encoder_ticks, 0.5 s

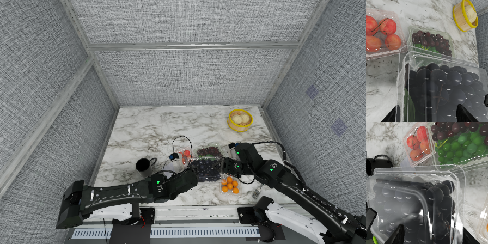R joints 38 51 45 -43 -17 50, 173 -106 175, 30 61 -74, 0 -77 -64, 58. L joints -76 65 45 -25 -32 -81, 162 24 174, 65 -45 -61, 6 -77 64, 58. Camera -104 60 870, 63 0 -78, -1 -100 -1
2478,2629,2559,1556,1855,2622,58,1185,2792,2560,1759,1687,1122,58

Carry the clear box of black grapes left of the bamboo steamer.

2226,2912,2727,1627,1642,2398,57,1463,3011,2697,2007,2002,1386,57
